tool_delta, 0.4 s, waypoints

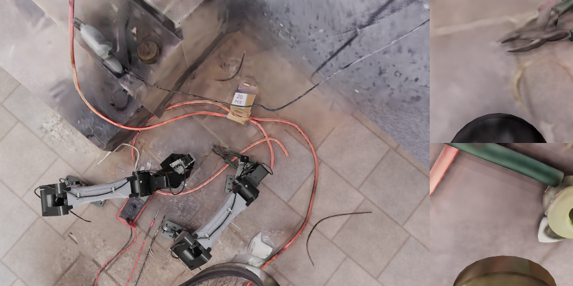R 92 1090 -81, -1 100 -1, 98 1 -17, 61. L -118 1090 8, 54 74 41, 59 2 -81, 62. Camera 1205, 0 100 8, 100 0 0

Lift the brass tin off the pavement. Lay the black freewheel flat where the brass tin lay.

R500500500499500500481 L485537540494503505479
